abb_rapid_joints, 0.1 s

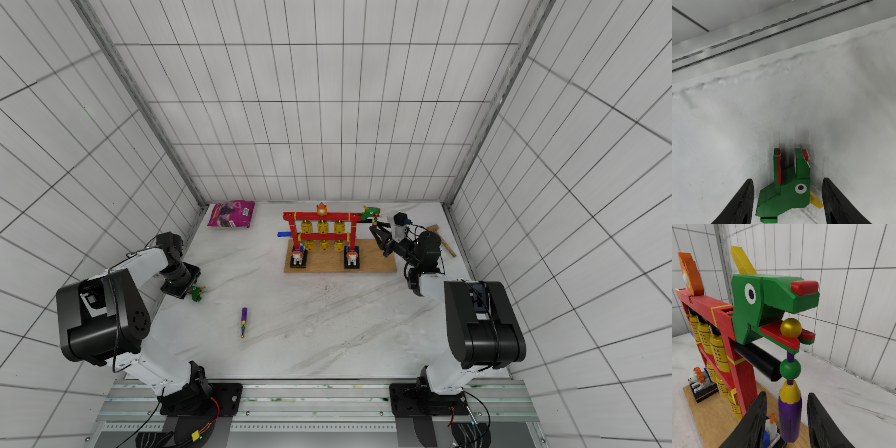R joints 0 97 41 57 -43 1, 436 -187 200, 73 68 -1, 68 -73 -2, 29. L joints 22 101 64 -44 -8 -52, 304 451 33, 7 20 -98, 96 -27 1, 51. Camera -47 -62 794, 64 1 -77, 0 -100 -1
T_ROB_R: MoveAbsJ [-0.2,97.2,40.6,56.8,-42.9,1.1], vmax, fine, tool0;
T_ROB_R: g_MoveTo 29.5;
T_ROB_L: MoveAbsJ [21.8,101.0,63.5,-43.8,-8.4,-52.2], vmax, fine, tool0;
T_ROB_L: g_MoveTo 51.3;

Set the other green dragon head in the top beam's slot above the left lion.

T_ROB_R: g_MoveTo 29.9;
T_ROB_L: MoveAbsJ [22.3,102.0,61.8,-41.2,-8.0,-51.4], vmax, fine, tool0;
